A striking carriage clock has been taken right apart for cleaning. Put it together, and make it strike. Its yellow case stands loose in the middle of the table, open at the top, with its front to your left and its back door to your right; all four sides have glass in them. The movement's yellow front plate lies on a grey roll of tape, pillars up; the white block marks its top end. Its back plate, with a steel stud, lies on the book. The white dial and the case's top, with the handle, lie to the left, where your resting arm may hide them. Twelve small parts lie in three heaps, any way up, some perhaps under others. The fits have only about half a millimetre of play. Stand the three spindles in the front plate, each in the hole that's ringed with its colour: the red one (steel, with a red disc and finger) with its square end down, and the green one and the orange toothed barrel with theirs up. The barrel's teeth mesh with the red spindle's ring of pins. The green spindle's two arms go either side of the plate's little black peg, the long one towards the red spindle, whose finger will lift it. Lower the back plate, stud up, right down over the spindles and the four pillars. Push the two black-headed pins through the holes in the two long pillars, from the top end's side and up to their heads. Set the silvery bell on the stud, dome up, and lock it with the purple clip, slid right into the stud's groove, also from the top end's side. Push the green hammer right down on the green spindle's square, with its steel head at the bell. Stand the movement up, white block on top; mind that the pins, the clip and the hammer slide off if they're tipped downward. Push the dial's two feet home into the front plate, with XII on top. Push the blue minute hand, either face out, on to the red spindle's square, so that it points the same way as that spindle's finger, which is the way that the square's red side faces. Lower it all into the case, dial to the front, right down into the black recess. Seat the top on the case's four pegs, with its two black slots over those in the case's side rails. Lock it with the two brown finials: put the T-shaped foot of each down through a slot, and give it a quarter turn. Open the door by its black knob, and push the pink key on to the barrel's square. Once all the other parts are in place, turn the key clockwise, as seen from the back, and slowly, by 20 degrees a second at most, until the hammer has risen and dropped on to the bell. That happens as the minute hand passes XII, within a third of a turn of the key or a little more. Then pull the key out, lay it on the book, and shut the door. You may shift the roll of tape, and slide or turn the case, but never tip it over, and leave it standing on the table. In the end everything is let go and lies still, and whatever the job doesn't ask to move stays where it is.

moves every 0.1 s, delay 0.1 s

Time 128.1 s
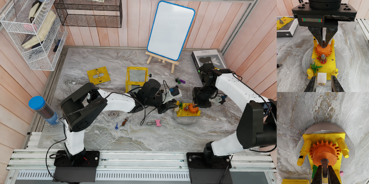C557 R578687349490600501499501400007 L553678347591541510511500401023

R500504499
R501504499
R501504499
R500504499
R500504499
R500504499
R501504499
R500504499
R500504499
R500504499
R500504499
R501505499
R501506499
R500506499
R500505499
R501506499
R501506499
R501506499
R500506498
R501505498
R501506498
R501506498
R500506499
R501505498
R501505498
R500506498
R501503499
R501501499
R500501499499501500514
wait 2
R501501494496501499490
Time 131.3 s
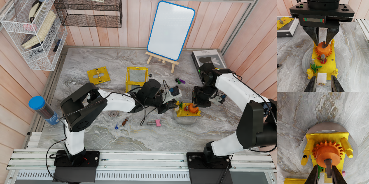C557 R578686351490599503499503400019 L553678347591541510511500401023

R501501494496501499490
R501501496497501500495
R501501498
R501501498
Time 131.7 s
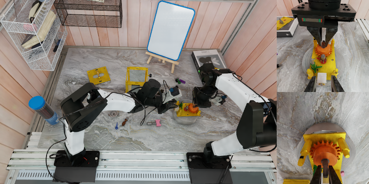C557 R578687350490599501498501400009 L553678347591541510511500401023

hold
R500501498498500500521
R500501498498500500521
R500499498499500500511
R500495499
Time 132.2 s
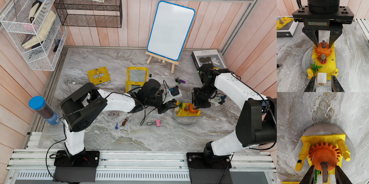C557 R578688349490600498498498400029 L553678347591541510511500401023

R500495500
R500495500
R500495501
R500495501
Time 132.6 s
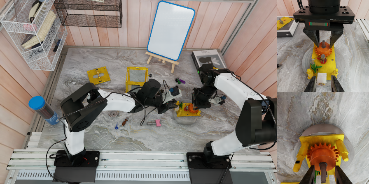C557 R578688349490600498498498400029 L553678347591541510511500401023

R500497501
R500498501
hold
hold
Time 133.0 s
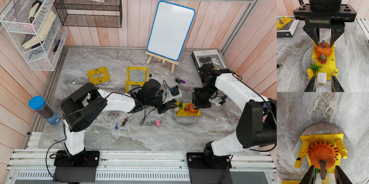C557 R578687349490600499498499400029 L553678347591541510511500401023

R500496502
R501493502
R501482502
R502472503
R502470503
R502474500
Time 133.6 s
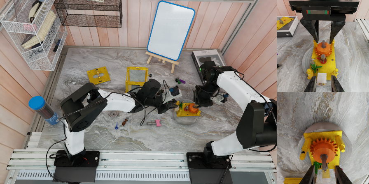C557 R578682350490600500497500400029 L553678347591541510511500401023

R510486509503492499507
R517495521507484498507
R532502545514470495500
R542507565520459492500
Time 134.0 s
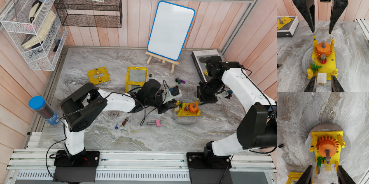C557 R582677352490599503503504400036 L553678347591541510511500401023

R550510580524451486500
R553510586527446482500
R554507589527444477500
R555505592526444473500
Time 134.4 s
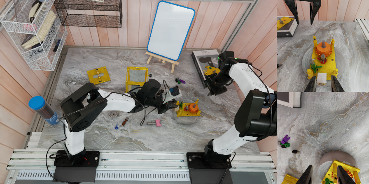C557 R600681373496598520548520414036 L553678347591541510511500401023

R556504593524445467500
R557503593522447464500
R544505582518456467500
R532506571515465471500
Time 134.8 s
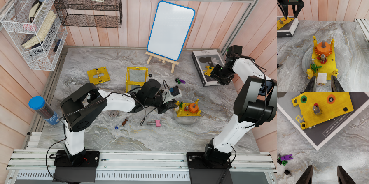C557 R615685393507593536582515446036 L553678347591541510511500401023

R516506551511477480500
R508504537508486487500
R504500526507492492500
R502497522506495495500
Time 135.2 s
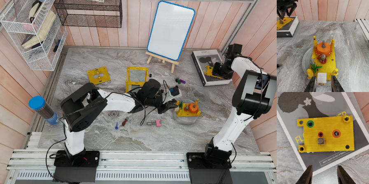C557 R621688403513589543594503465036 L553678347591541510511500401023

R500498519506496496500
R500499518505497497500
R500500517505497497500
R499500516504497497500
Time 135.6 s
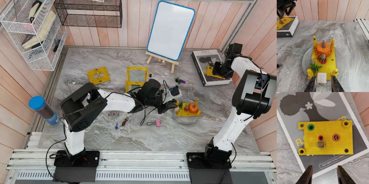C557 R622687405514588545594502467036 L553678347591541510511500401023

R499500514504498498500
R499499510503499499500
R500499505
R501499502
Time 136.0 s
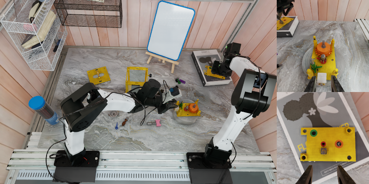C557 R622688408515586548595501469036 L553678347591541510511500401023

hold
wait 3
R500503500
R500505501
R501512505
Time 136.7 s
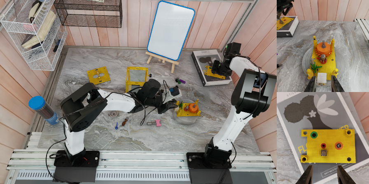C557 R622688409515586549595501469036 L553678347591541510511500401023

R502518509
R503520511
R503519511
R502513510
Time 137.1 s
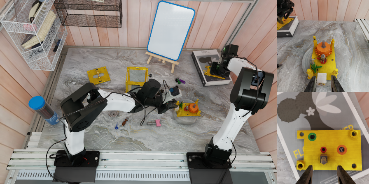C557 R622694411515587547595501469036 L553677347591541510511500401023

R502507510
R502503508
R501502506
R501502503
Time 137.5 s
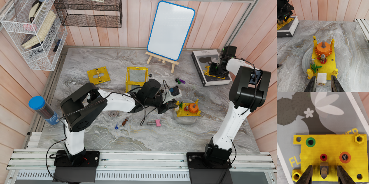C557 R623697413515586548595501469036 L553677347591541510511500401023

hold
hold
hold
R500502500499500500477
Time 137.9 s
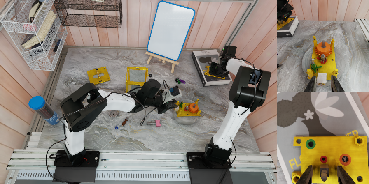C557 R623697414515586549595501469036 L553677347591541510511500401023

R500502499499500500477
R500502499499500500488
R499501498
R499502498
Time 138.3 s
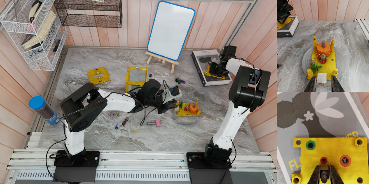C557 R623697414515586549595501469014 L553677347591541510511500401023

R499501498
R499502498
R499501498
R499501498
R499501498
R499501498
R499501498499500500487
R499501498499500500487
R500501498499500501489
R500501498499500501489
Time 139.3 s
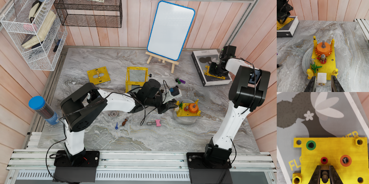C557 R623697414516586549595500469012 L553677347591541510511500401023

R499501498499500501489
R500501498
R500501498
R500501498
R500501498
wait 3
R500498499 L498497500500500499500
R500495499 L497493500500500497500
R500485500 L493489499501500494500
R499477500 L489486499501500491500
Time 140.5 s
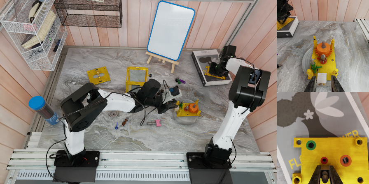C557 R623697413515587547595500469012 L553677347591540510511501401023

R491467490501498500490 L486488498501500487500
R483458481503496499490 L483490501502500483500
R469452463505494499490 L483499503502500482500
R456447452508491499490 L485504504503500482500
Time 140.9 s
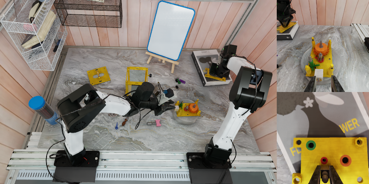C557 R619693405513591540595500470012 L548677345595529510510500401023

R449448447509489499490 L491505504503500485500
R448453448510488499490 L494509502502500490500
R450462447509489499490 L496503502501500493500
R450469444508489500490 L497500503501500495500
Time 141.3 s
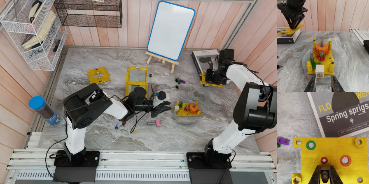C557 R604683386508590543598500481012 L546679345598519510510501401023

R450475442508490500490 L497502504
R451477442508491500490 L496508503
R452482443507492500490 L496511503
R455485444507494500490 L496513503497499502500
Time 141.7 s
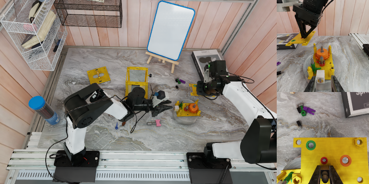C557 R585677365501589545600501496012 L546676345599514510509503400023

R464490452506497501490 L496512503497499502500
R473494460506499501490 L497507502
R487500477506503500490 L499503500
R495504488506505500490
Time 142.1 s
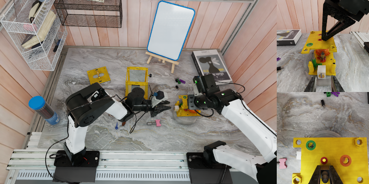C557 R570676347495589545600502508012 L545679346598516510510501401023

R501504500506506501490
R502501506507505501490
R501496510509504502490
R500493512509503502490
